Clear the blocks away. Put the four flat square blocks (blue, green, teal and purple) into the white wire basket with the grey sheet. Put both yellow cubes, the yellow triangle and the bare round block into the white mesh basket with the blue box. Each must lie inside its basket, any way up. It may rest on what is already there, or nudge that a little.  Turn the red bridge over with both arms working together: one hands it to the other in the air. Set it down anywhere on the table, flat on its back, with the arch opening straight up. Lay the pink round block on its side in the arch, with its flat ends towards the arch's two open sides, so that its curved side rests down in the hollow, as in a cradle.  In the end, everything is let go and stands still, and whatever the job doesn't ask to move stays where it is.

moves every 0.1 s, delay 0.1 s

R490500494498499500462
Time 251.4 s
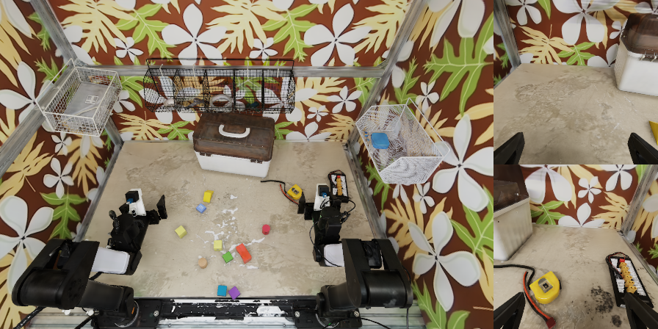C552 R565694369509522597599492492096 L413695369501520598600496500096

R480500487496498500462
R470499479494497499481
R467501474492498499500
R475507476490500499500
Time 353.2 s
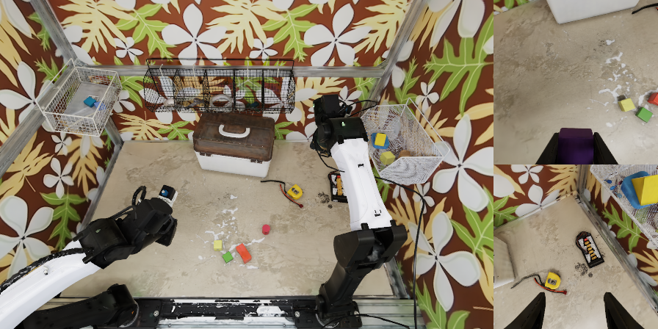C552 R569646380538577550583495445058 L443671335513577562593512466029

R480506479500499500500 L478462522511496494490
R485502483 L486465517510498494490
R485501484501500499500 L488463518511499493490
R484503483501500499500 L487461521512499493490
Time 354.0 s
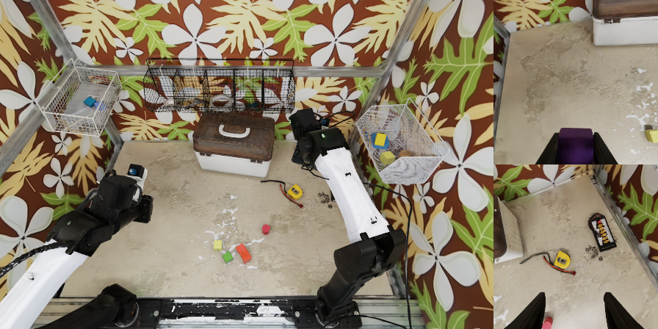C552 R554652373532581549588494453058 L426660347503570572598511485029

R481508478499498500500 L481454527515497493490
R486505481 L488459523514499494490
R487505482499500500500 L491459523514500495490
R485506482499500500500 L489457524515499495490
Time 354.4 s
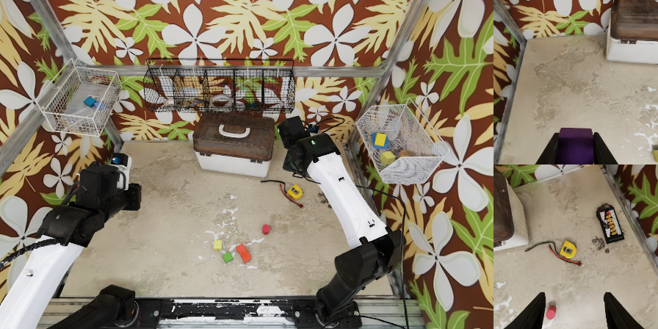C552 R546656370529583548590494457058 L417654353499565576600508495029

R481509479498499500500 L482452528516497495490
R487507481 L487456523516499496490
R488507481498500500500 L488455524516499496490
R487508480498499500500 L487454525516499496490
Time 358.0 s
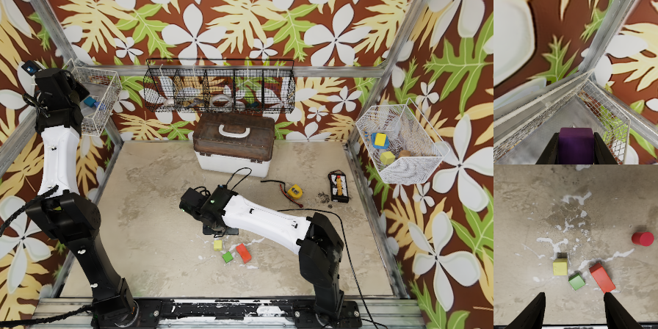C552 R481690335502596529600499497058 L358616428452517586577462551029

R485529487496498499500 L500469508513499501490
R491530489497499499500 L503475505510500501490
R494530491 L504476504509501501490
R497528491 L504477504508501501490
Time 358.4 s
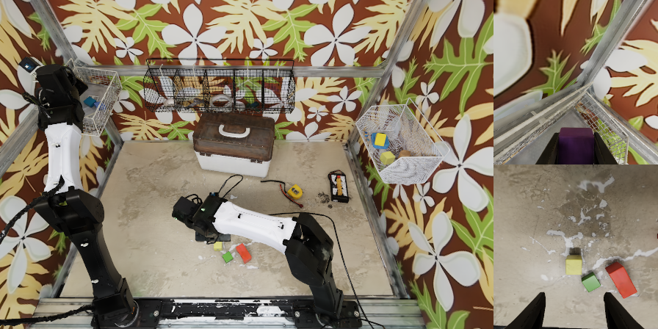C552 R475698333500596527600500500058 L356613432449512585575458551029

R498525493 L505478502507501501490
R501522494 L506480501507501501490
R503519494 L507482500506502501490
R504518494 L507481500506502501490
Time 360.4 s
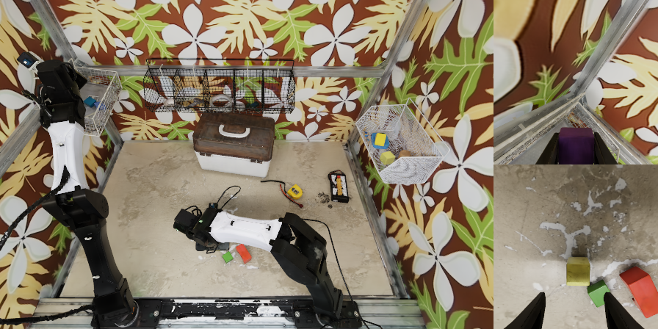C552 R473710331500597524600499501058 L356609434448506585575454548029

L500497498
L500497498
L500497498
L500497498
L500497498
L500498498
hold
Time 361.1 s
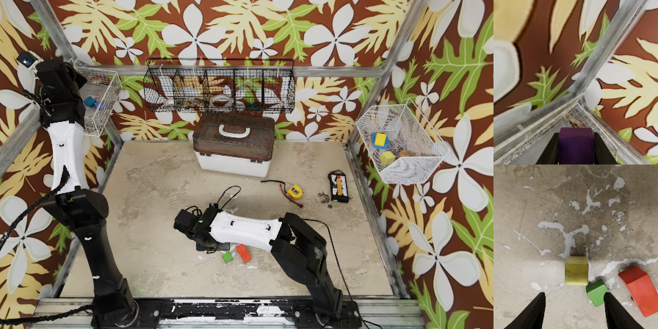C552 R474710330501597524600499501058 L356608434449505586575454548029

hold
R500505502 L499509501497500498490
R500510503501501500500 L498519504495500496490
R500515504 L498532506492500494490
R498518507501502501500 L498545510490499491490
R497519508 L497554512488499490490
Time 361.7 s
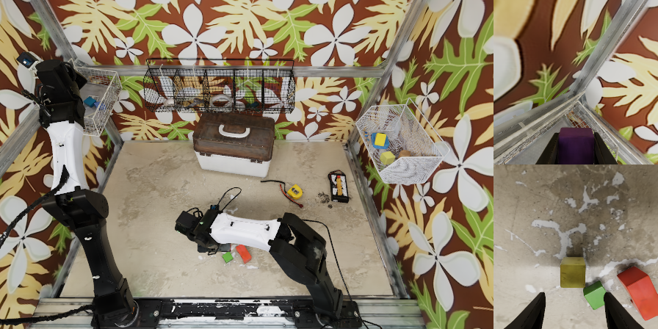C552 R475713330502597524600497501058 L356610434449508586574454549029

R496517508501502502500 L497553510488499490490
R496513507501502503500 L496551511488499491490
R496510508501502503500 L497550510488499492490
R496509508501502502500 L497546511490499493490
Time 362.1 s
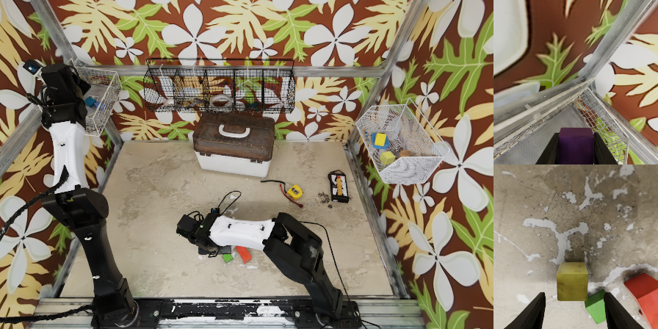C552 R475718330503597524600497500058 L356617434449517584571453552029

R496508508501502502500 L496547512490499493490
R497508506 L496547513490499494490
R498506506 L496546513490499494490
R499506506 L496544512491499495490
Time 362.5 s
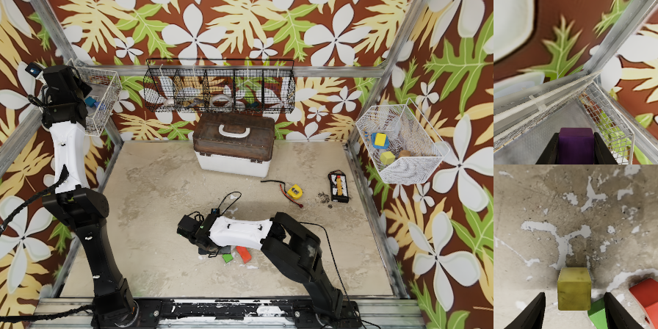C552 R474719331502597524600498500058 L356621434449522583569452555029

R499506506 L497541511492499495490
R499507507 L497540510492499495490
R498507506 L497537510493499495490
R498505506 L497534509493499496490
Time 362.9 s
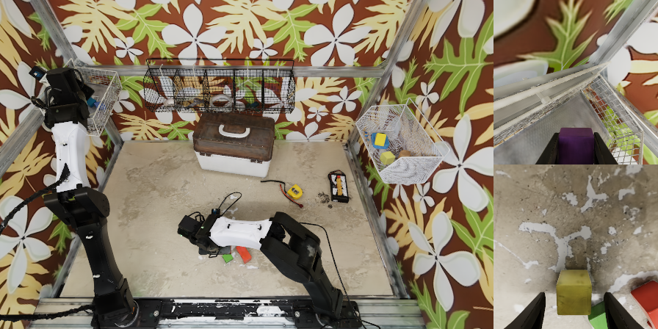C552 R474721331502597524600498499058 L356624435449525582568452556029

R499504505 L497534509493500496490
R499503505 L498532510494500497490
R499503505 L497531510494499497490
R499502505 L497531510494499497490
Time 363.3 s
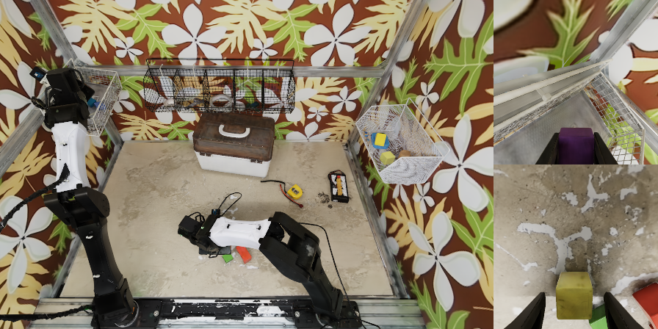C552 R474721331502597524600498499058 L356625435450527582568452556029

R499502504 L497531509494499497490
R499501503 L497529508494499497490
L498521505496499498490
L499513503
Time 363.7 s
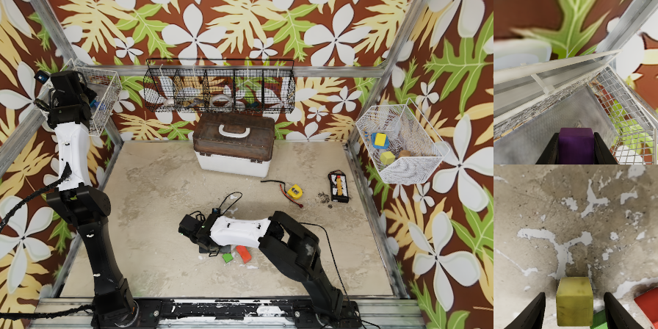C552 R474722332501597525600499498058 L356631436450531581566453558029

L500503501
L500496500
L501494500
L501494500
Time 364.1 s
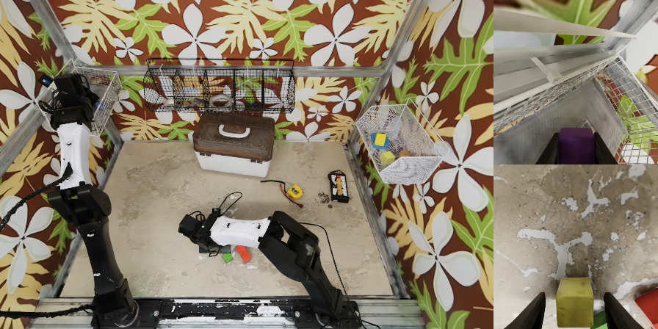C552 R474722332501597525600499498058 L355634437450533580566454560029

L501494500
L501494499
L500495499
L500496499
L500497499
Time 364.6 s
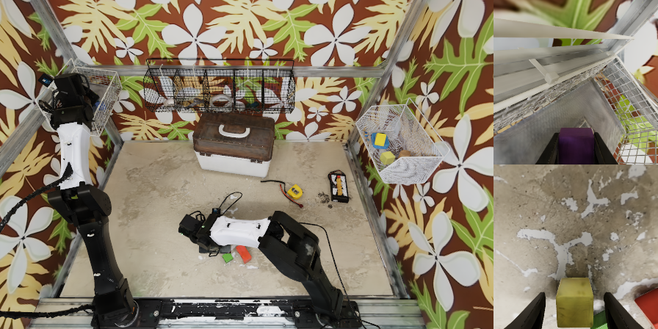C552 R474722332501597525600499498058 L356634437450533580566454559029

L500497499
L500498499
L500498499
L500497499
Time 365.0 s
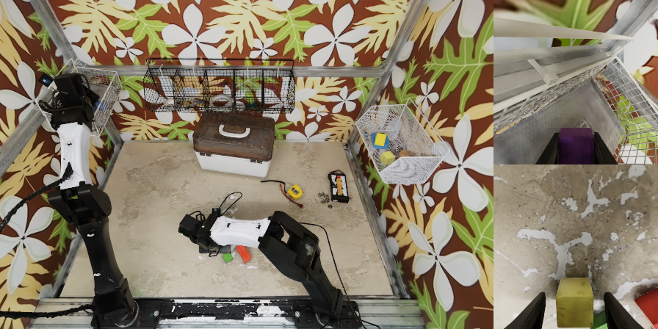C552 R474722332501597525600499498058 L356634437450532581566454559029

L500496498
L500496498
L500496498
R500500500500501500460 L500497498500500500516
R500500500500501500460 L500497498500500500516
R500500500500500500462 L500497498500500500514
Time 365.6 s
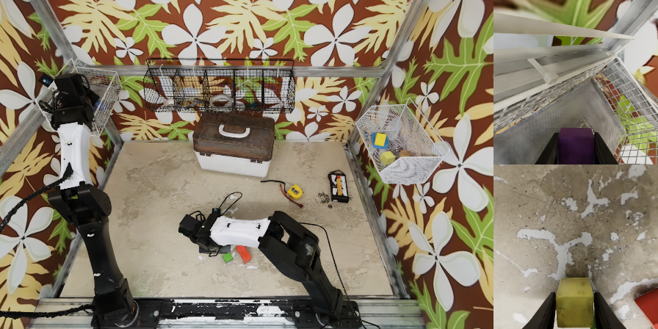C552 R474722332501597525600499498033 L356634437450533581566454559036

R500500500500500500473 L500497498
R500499500500500500473 L500497499
R500499500500500500473 L500498499
R500490500 L500487499503501503500
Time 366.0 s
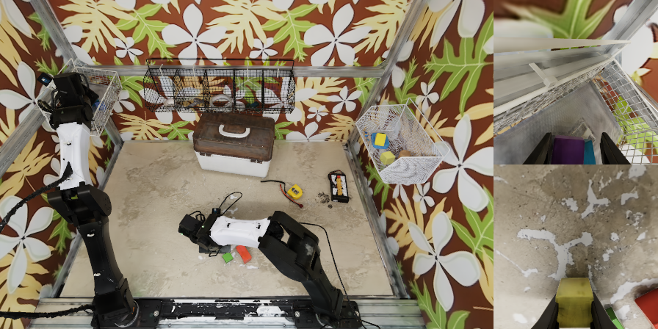C552 R474722332501597525600499498028 L356631437450531581566453558043

R500482500 L500483500504501505500
R502469500 L500468497508502509500
R504459501501501500490 L502448494513502512500
R513450503502502500490 L503434489516502514500
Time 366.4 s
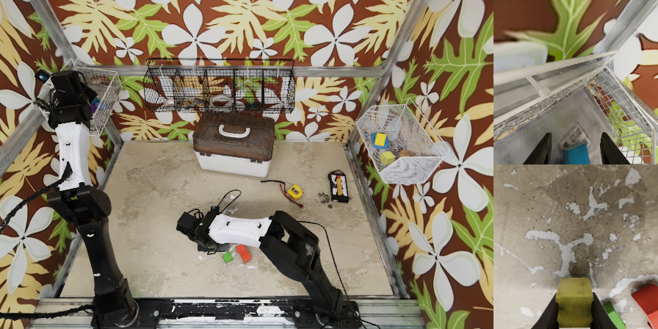C552 R474718333502597524600498498028 L356628437450527582568454557043

R521441507503504500490 L505423486519501515500
R533441512504506500490 L510425478515502515500
R541446515506507499490 L515430472510503516500
R545456515506507498490 L528450475502506513500
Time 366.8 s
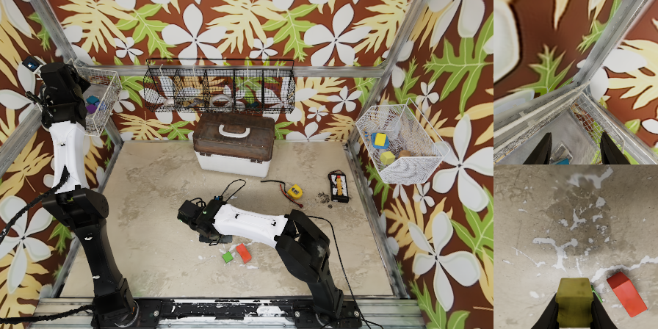C552 R478704336503596527600498494028 L357611434450511586575455549043

R545464513505506497490 L540471481497510511500
R538474509504504497490 L540490491493511508500
R537478507504503496490 L541507496489513507500
R535477507504503497490 L540512496488513507500
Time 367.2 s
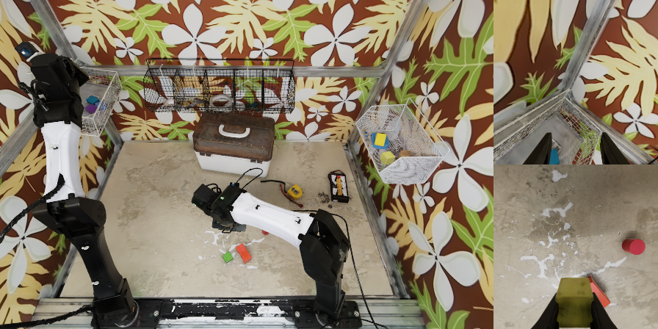C552 R490694342507595531599498485028 L368599426456505589582462543043

R535476508504503497490 L541517493486514506500
R536473510505504498490 L543513485486515506500
R538473510505504498490 L543509479487516507500
R535475509505503498490 L539509476488515507500
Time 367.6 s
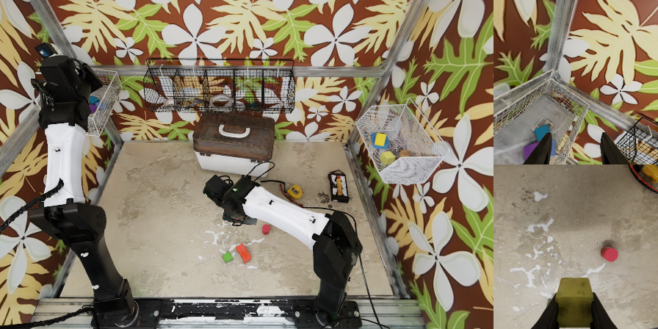C552 R500688346511593534598496479028 L379603424467515593589472536043

R536475509505503497490 L535511472488515507500
R535476508505503497490 L533515470488516507500
R534477508505503497490 L531519470488516507500
R533475509506503498490 L531521468488516507500
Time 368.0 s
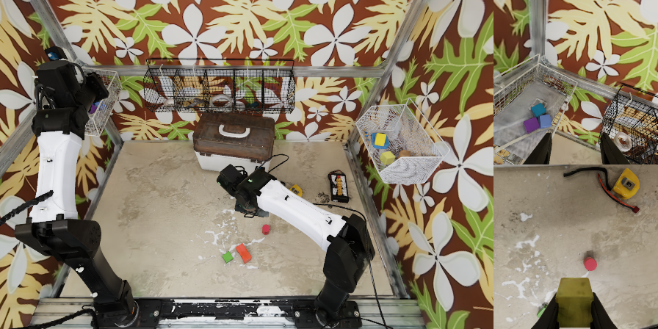C552 R510682350515592536596495473028 L389605413478523595595481526043

R532474509506503498490 L532521468488516507500
R532473510506503498490 L532522468488516507500
R523477507505502499490 L525519477491513505500
R522476507506502499490 L524522478491513505514
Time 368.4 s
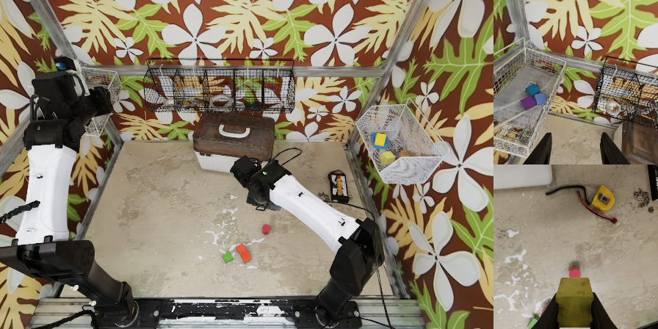C552 R520677354520590538594493467028 L397608402489531594598489515043

R523475507506502499490 L526527477490513505514
R528472510507503499490 L530532474488514506507
R524474508506502500490 L526525478490512505500
R523473508507502500490 L525524478491512505500
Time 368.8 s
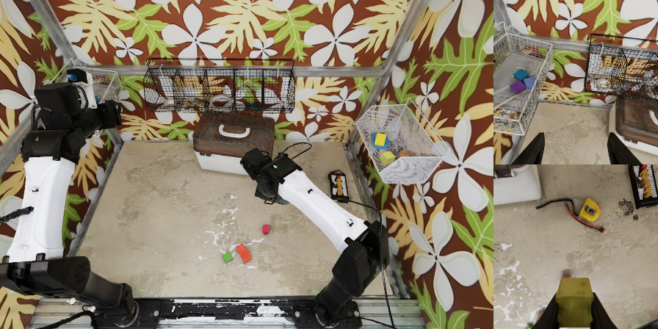C552 R527673357523589540593493463028 L404614394498539592600494504057

R523473508506502499490 L526529478491512505500
R527472510507503499490 L530536475489513505500
R522475507506502499490 L525530481491511504500
R523476506506501499490 L524529481492510504500
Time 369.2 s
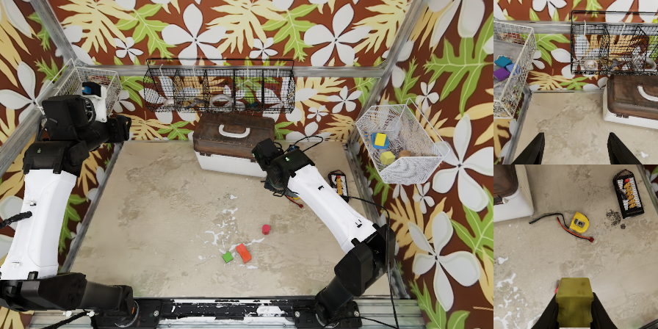C552 R534668360526587541591493458028 L412620386506546589600499494057

R523474507507501499490 L525532481492510504500
R528471509508503499490 L529538478490511505500
R522473507507502500490 L522530483492509504500
R521473507507502499490 L520530483492508504500
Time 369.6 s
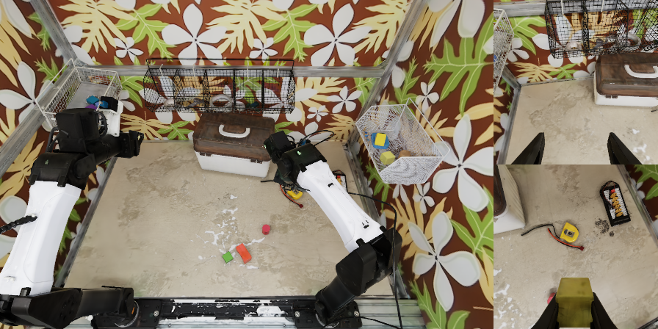C552 R542664363529586542589492454028 L420627379513552584599502483057

R522473508507502499490 L520533482492508505500
R527472510507503499490 L525538478490510506500
R522477508507502499490 L519532483491507505500
R521478508506502498490 L518531483492507505500
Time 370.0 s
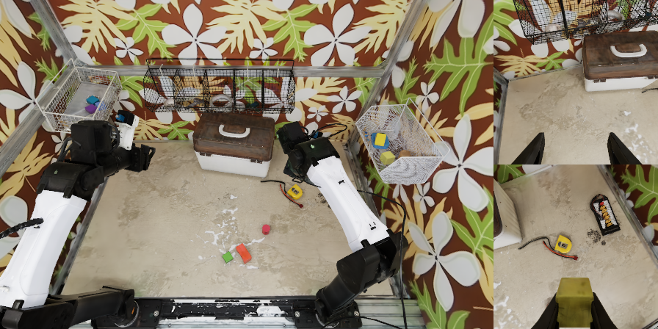C552 R549658366532584544586494450028 L428634372520558579596504473057

R521478509506502498490 L519534482491507506500
R525474512507503498490 L523539477490509507500
R521480510506502498490 L517532482491507506500
R519484511504502498490 L516533482491507506500
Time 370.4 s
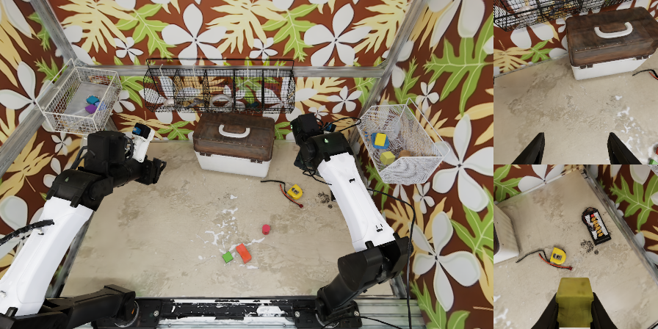C552 R557651368535581547584495446028 L436642366525564573593506463057

R520484512504501498490 L518534481491507506500
R524480515505503498490 L523540476490509507500
R519483511505502498490 L518534481491507506500
R517482511505501499490 L516533481491506506500
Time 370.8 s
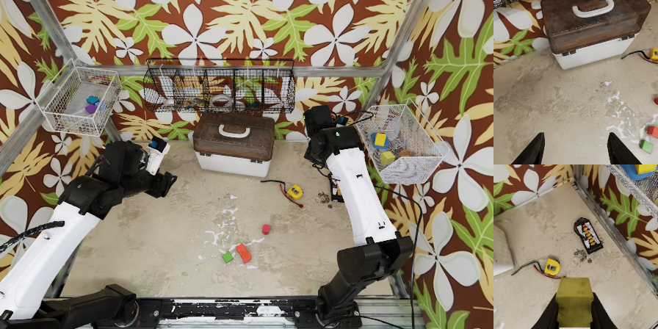C552 R565647372539579547581495442028 L443649359529569566588508453057

R519482512504501498490 L517534481491506506500
R524479515505503498490 L521540476490508507500
R518483512505502499490 L515534480491505505500
R517485510504502499490 L515533480491505505500
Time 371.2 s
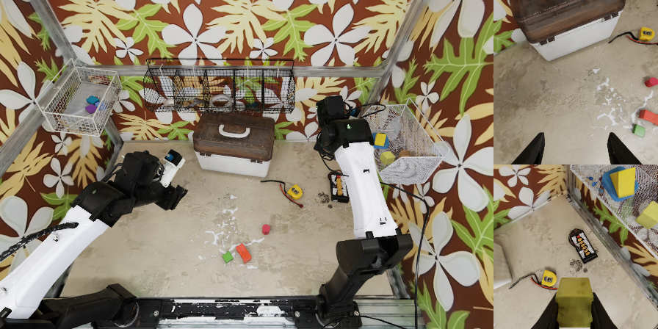C552 R572642375542577548578496438029 L450657352532575558582509444057

R518484510504502499490 L516533480491505506500
R523481512505503499490 L521538476490507507500
R518485510504502499490 L515535481490505506500
R516488508504503499490 L514538481490504507500
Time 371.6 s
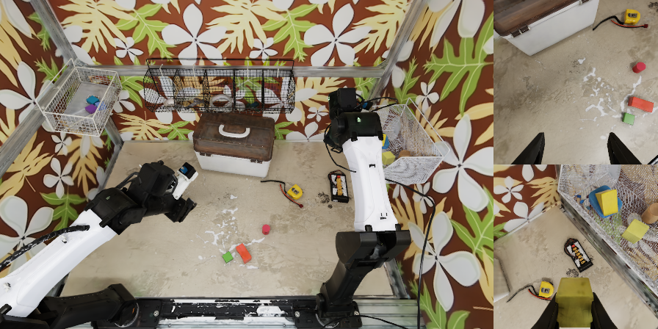C552 R580638378546575548575497434029 L457663345534579551576508436057

R515489507504504499490 L517541480489505508500
R519488508505506498490 L522546476488507509500
R517488507504505498490 L516539482490505507500
R517490504504507498490 L515538482490504507500
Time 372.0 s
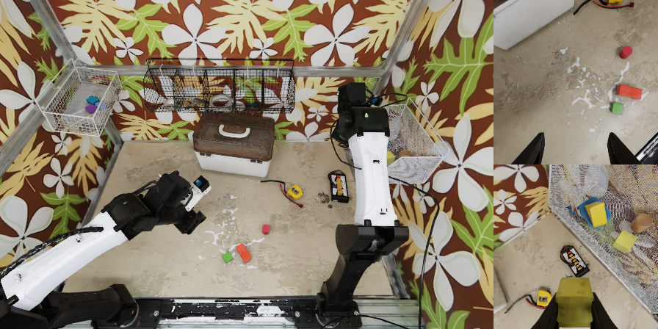C552 R585636379549574547571497430029 L464671338534584542570507429057

R518491503504508498490 L517537481491504507500
R521492501505511498490 L523541477490507507500
R517493501505510498490 L517538482491505507500
R515495500505510498490 L515539483491504507500
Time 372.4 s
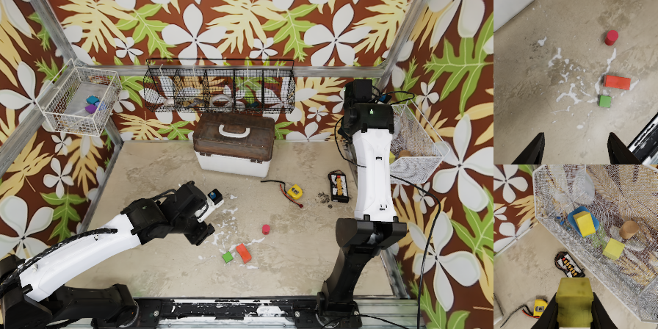C552 R591634380554572544566496425029 L470679332533588534564506423057

R514496499505511498490 L517539481492505506500
R517496498505513498490 L521544477491506507500
R515496499505511498490 L515540481491505507500
R514497498505511498490 L512542484492503506500
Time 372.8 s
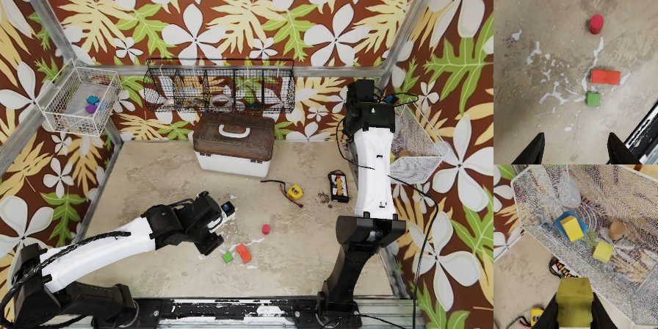C552 R595635379559571539558496419029 L477687327531591527557504418057

R514497497505512498490 L510545485493503505500
R514498497504512498490 L509549483493503505500
R514499498504511498490 L508546485493503505500
R512498498504510498490 L504540489494501503500
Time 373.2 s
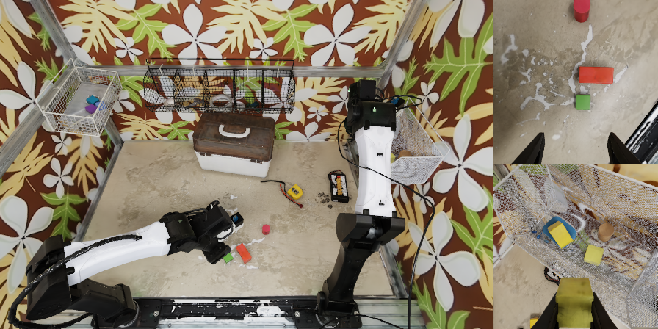C552 R599635378564570533549497413029 L481697323529593522554503416057

R510496497504509498490 L502535493495500502500
R508496498504507498490 L499532493496500503500
R507496499504506498490 L498530493496500503500
R507497499503505498490 L497528493496500504500
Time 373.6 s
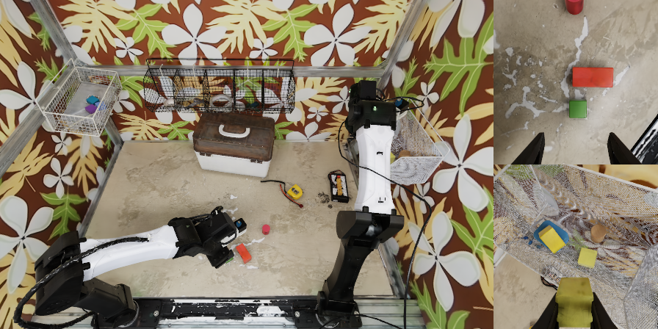C552 R601636377566569530543497410029 L483704322530593520553502415057

R506497499503505498490 L495527493496500504500
R506498500503505498490 L495526493496500504500
R506498500503505498490 L494526492495500504500
R506497500503504498490 L493526492495500505500
